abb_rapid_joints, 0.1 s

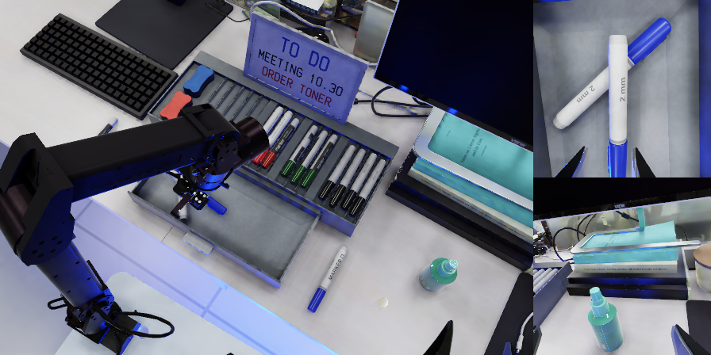R joints 12 1 1 -2 1 10, 241 -256 164, 98 19 -8, 18 -97 -17, 88. L joints -21 94 68 -66 -20 -106, 281 257 78, 3 32 -95, 99 -11 -1, 29. Camera 25 -26 867, 38 21 -90, 48 -88 0
T_ROB_R: MoveAbsJ [11.8,0.6,1.1,-1.9,1.5,9.8], vmax, fine, tool0;
T_ROB_R: g_MoveTo 87.6;
T_ROB_L: MoveAbsJ [-21.1,93.8,67.9,-65.5,-19.9,-105.8], vmax, fine, tool0;
T_ROB_L: g_MoveTo 28.5;

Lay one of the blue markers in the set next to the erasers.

T_ROB_L: MoveAbsJ [-19.1,95.4,63.8,-58.6,-19.9,-103.1], vmax, fine, tool0;
T_ROB_L: g_MoveTo 28.9;
